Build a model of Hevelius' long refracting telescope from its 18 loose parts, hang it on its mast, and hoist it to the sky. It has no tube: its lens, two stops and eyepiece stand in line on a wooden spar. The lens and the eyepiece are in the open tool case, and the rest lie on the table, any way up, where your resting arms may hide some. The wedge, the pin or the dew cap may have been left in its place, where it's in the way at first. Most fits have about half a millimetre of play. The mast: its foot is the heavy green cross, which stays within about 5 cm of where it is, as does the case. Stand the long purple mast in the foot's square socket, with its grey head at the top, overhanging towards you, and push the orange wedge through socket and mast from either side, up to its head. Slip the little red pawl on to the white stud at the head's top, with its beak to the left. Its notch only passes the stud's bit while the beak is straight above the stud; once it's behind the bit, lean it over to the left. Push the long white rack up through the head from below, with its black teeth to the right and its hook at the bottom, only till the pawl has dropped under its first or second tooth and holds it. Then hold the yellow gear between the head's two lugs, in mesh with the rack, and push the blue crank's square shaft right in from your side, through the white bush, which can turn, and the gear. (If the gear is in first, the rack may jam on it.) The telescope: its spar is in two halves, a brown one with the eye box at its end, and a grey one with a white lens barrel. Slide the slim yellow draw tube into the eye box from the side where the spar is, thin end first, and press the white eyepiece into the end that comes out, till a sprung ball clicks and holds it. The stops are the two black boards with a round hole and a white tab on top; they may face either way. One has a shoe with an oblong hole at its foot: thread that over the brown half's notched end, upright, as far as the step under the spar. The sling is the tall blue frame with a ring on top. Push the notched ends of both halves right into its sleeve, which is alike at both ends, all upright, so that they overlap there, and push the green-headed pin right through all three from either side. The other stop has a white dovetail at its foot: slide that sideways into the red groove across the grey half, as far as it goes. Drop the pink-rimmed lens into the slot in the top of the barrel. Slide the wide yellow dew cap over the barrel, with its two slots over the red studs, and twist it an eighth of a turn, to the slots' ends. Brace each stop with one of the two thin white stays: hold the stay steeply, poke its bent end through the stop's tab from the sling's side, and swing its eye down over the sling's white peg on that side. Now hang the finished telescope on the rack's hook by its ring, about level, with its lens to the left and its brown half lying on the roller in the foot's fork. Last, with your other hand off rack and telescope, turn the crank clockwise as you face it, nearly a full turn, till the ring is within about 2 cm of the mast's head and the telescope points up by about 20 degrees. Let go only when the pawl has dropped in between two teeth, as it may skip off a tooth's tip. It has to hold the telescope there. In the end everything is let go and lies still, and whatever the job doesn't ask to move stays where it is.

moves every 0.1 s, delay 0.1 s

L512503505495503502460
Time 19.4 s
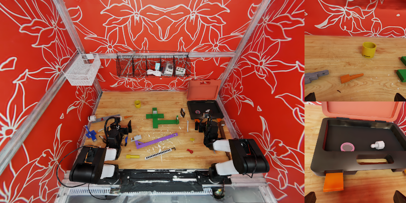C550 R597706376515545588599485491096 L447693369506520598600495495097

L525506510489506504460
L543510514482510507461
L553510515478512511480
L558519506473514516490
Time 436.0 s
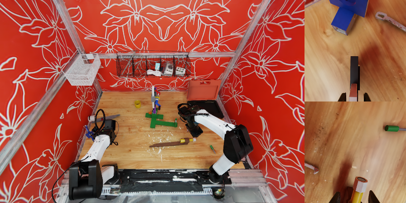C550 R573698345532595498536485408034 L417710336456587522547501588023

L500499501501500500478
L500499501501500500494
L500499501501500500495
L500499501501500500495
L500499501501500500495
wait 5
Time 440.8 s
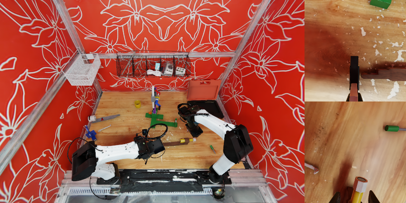C550 R573698345532595498536485408034 L491704326498587550599495512006

L493508497499500505495
L493507497499500504495
L495505498499500503495
L496502499
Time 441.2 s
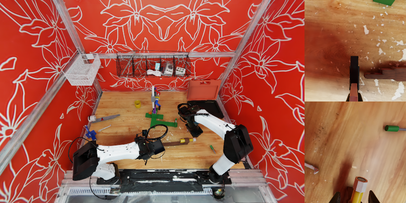C550 R573698345532595498536485408034 L489706326496587549599498512006

L498501500
hold
hold
R500500500497494502515
R501500500493488505515
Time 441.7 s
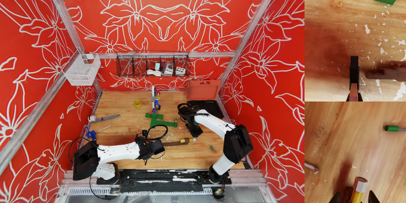C550 R573698345532595498537485408041 L489706326495587549599498512006

R499501499487478509507
R499501498484470513500
R498501497482464516500
R497502495481460518500
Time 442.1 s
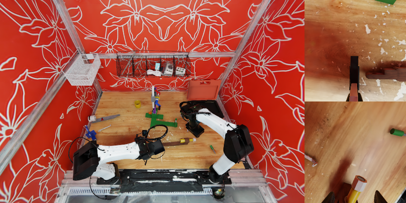C550 R573699345524597493558480422048 L489706326495587549599499512006

R495501494483457521500
R494502494484456522500
R494503493487455524500
R493502494489455525500
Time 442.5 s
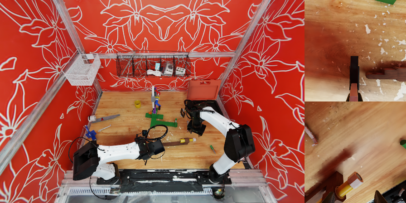C550 R572699344509598485587485453048 L489706326495587549599499512006

R493502494492455526500
R493502493494456527500
R493503493497456528500
R493503492499456529500
